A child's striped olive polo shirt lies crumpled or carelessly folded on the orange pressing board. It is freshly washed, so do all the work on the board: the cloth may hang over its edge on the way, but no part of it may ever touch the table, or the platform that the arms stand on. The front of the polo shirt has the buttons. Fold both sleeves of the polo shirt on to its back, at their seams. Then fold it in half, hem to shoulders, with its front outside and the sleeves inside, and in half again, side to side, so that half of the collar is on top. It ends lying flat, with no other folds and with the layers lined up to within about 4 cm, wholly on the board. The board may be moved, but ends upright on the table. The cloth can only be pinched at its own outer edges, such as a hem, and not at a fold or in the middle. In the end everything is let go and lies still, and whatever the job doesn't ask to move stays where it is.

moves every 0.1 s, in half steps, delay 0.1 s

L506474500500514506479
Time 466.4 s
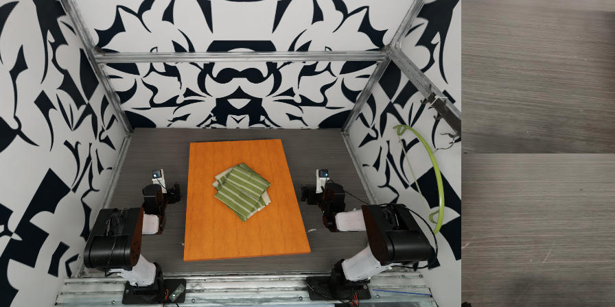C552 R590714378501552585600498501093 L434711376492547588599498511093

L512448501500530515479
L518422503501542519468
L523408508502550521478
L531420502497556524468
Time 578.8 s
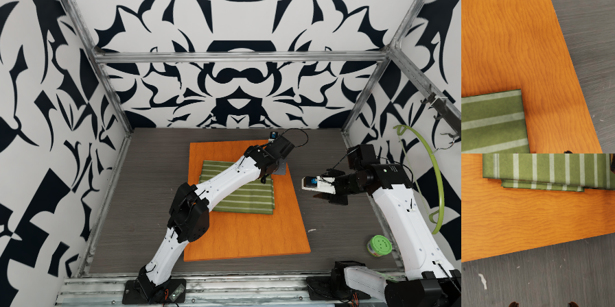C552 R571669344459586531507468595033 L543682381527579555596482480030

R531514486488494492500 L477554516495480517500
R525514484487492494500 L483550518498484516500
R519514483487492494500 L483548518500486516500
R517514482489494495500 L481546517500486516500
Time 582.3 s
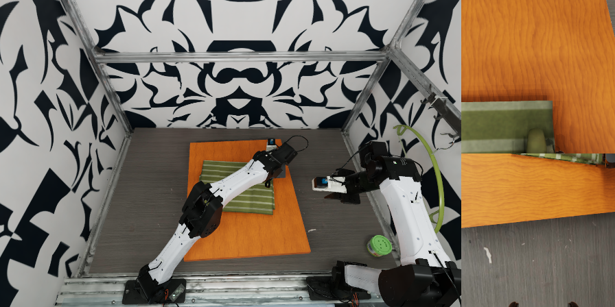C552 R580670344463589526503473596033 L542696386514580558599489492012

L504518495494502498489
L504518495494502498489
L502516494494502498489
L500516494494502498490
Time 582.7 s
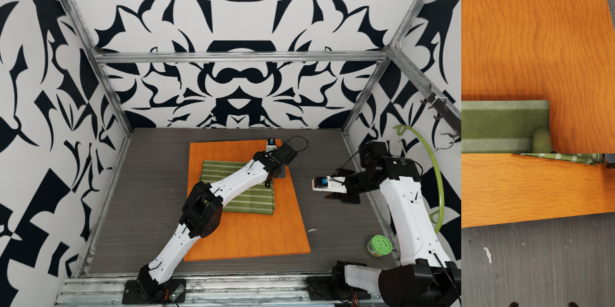C552 R580670344463589526503473596033 L543697387514580558599488492012

L498514493494502500490
L496514491493502502490
L496514491493502502490
L494514490493502502490
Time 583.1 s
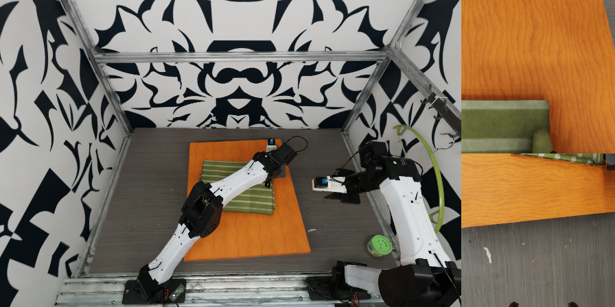C552 R580670344463589526503473596033 L543697387516579559599487492012

L494512490493500502490
L494512492495500505490
L494512492495500505490
L494512492495500505490
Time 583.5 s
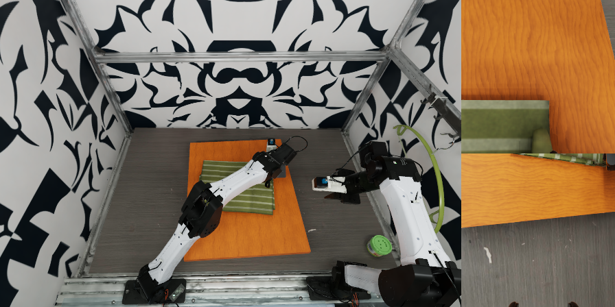C552 R580670344463589526503473596033 L543697387516580558599486492012

L493510494495500505490
L495510495
L497510497
L498510499
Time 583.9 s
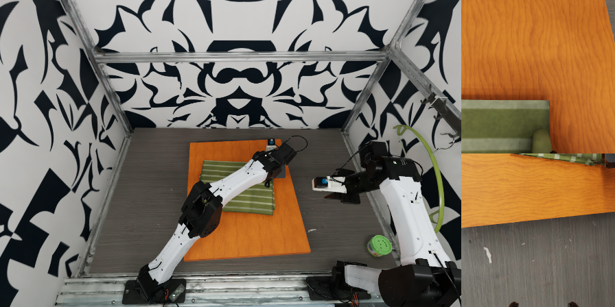C552 R580670344463589526503473596033 L543697386516581556599487491012

L499510502
L501510502
L501510502
L501510502
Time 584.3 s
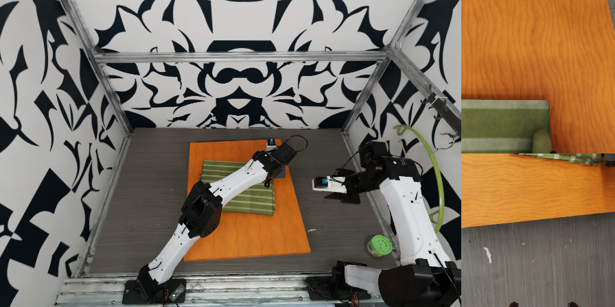C552 R580670344463589526503473596033 L543697386516581556599487491012

L499510502
L499510502
L499508502
L499508502
L500508500
L498508499
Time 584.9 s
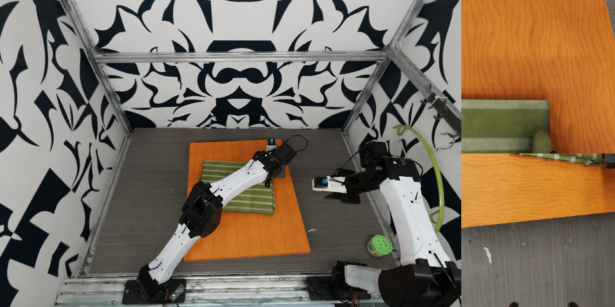C552 R580670344463589526503473596033 L543697386516581557599487491012

L498508499
L498508499
L492468500499500496490
L487430501499500489490
L473390501499500483490
L465352505502500478490
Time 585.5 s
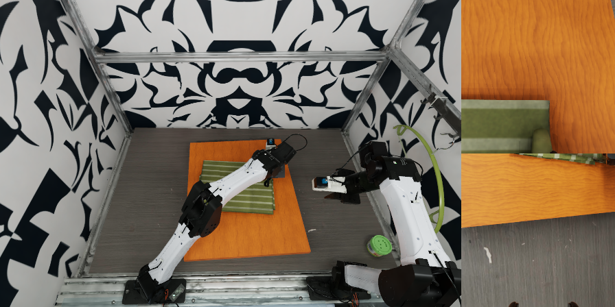C552 R580670344463589526503473596033 L541696385515584552599487492012

L475358508508498477490
L465322513517498469490
L479330515523498469490
L489332518529498471490
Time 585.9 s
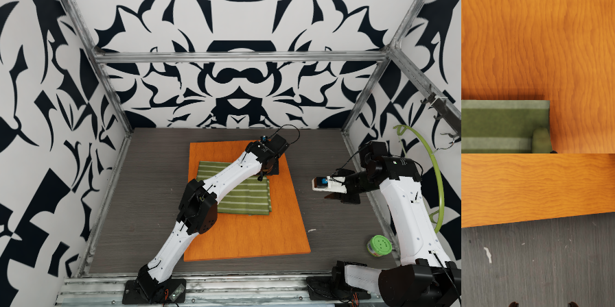C552 R580670344463589526503473596033 L535693384516589543599485494012

L501348519530498473490
L484330519529498469490
L486336521529498469490
L489336526533498470490
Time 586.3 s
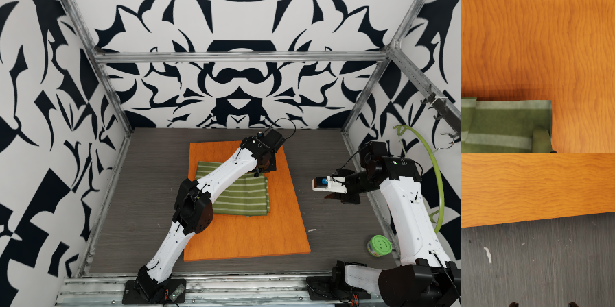C552 R580670344463589526503473596033 L532688383519589541598482495012

L497342524535498472490
L507358521534500476490
L481338522533500470490
L481340524535500470490
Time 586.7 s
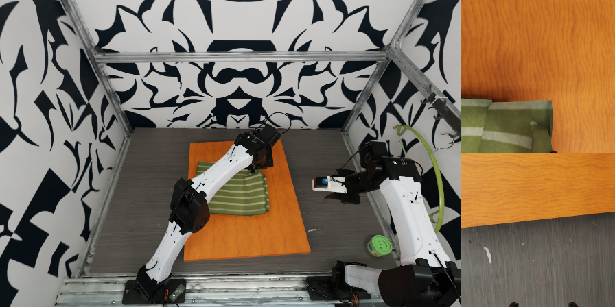C552 R580670344463589526503473596033 L530684384521588542598479495012

L483350522533498472490
L469346522531498469490
L455354521526500468490
L432346521524500465490
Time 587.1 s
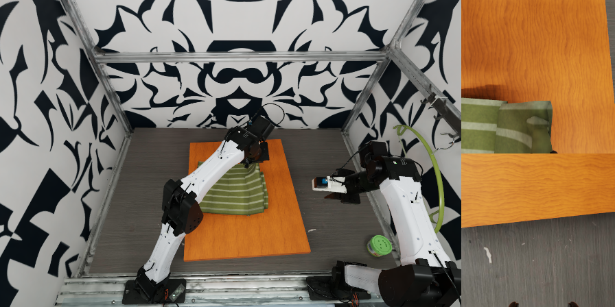C552 R580670344463589526503473596033 L525675385526586544596473496012

L447354520528500468490
L455366512529502471490
L462386508528504475490
L460398508525504476490
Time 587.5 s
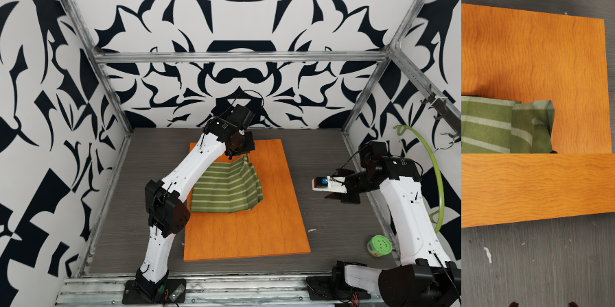C552 R580670344463589526503473596033 L514666387532584545594465499012

L450392515528502475490
L445392520531500471490
L445396518531502471490
L448406517531502469490
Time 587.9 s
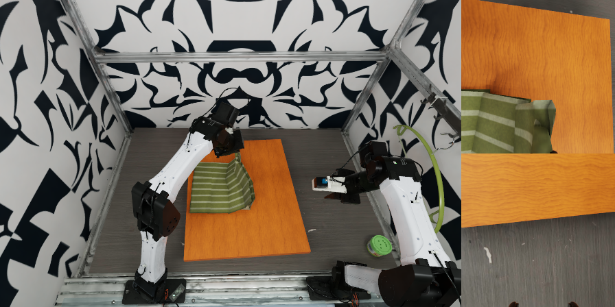C552 R580670344463589526503473596033 L504665387536583543591459501012

L453412518532504467490
L454422516532504467490
L457424519534504468490
L462434518535504470490
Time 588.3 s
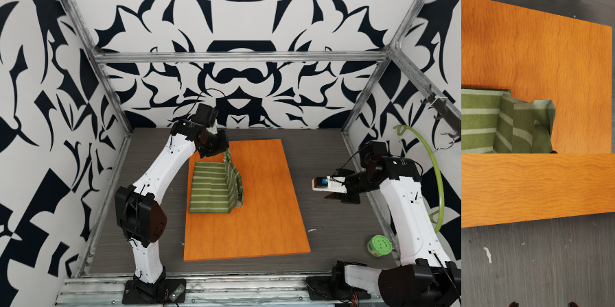C552 R580670344463589526503473596033 L494666388544579543586450504012

L466442519535504470490
L467446520535504472490
L467450520535504472490
L467452520534504474490
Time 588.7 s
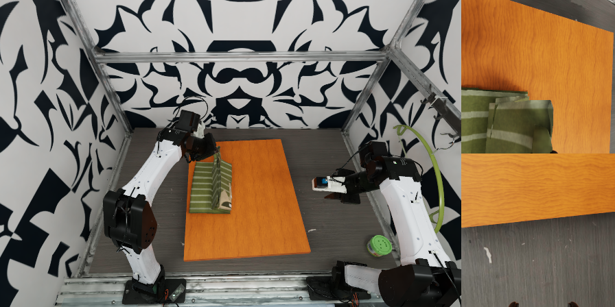C552 R580670344463589526503473596033 L486672388551575543581441507012

L469448521537504473490
L473442524540504474490
L473442524542504476490
L471454521539504480490
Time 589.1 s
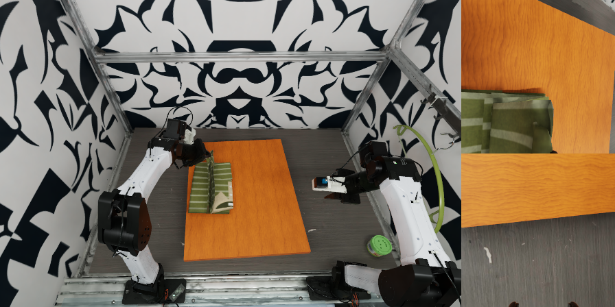C552 R580670344463589526503473596033 L479678388559568544573432507012

L469468521536504483490
L467478520531504486490
L470484519530504488490
L475490516527502491490
